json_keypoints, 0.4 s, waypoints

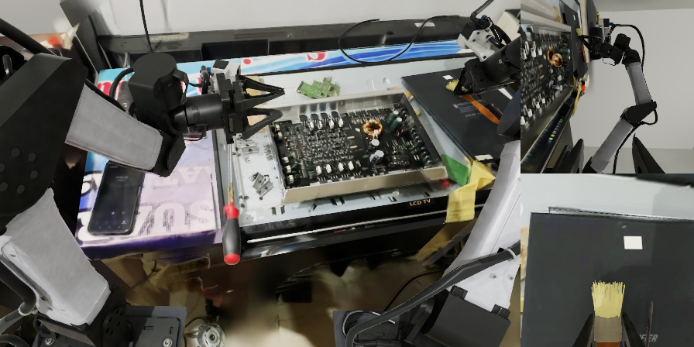R 518 -441 54, 40 12 -91, 30 -95 1, 23. L 333 -14 177, 23 -97 -1, 1 -1 100, 42. Camera -72 -1 554, 57 2 -82, 2 -100 -1
{"right": {"points": [469.3, -455.5, 162.8, 511.4, -420.6, 53.8, 524.2, -461.3, 54.1]}, "left": {"points": [305.1, 103.0, 178.6, 333.6, -13.9, 207.8, 333.0, -13.2, 146.2]}}

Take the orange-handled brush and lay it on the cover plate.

{"right": {"points": [464.6, -459.8, 147.6, 502.7, -417.0, 38.5, 519.5, -470.2, 37.8]}, "left": {"points": [306.7, 104.4, 179.7, 338.6, -11.6, 209.3, 337.2, -11.4, 147.7]}}
